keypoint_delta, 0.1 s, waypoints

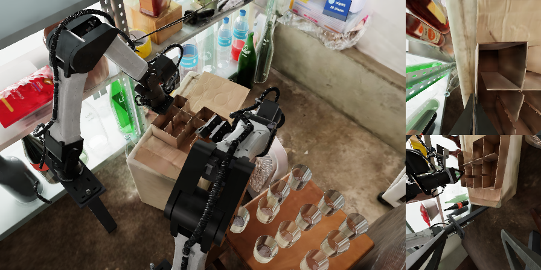R 21 739 466, -56 70 44, 57 71 -41, 93. L -135 904 707, 13 97 21, 84 1 -54, 2. Camera 960, 0 83 56, 100 0 0

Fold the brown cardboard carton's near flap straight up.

R500555513480450498459483512 L499501499497500501504500496
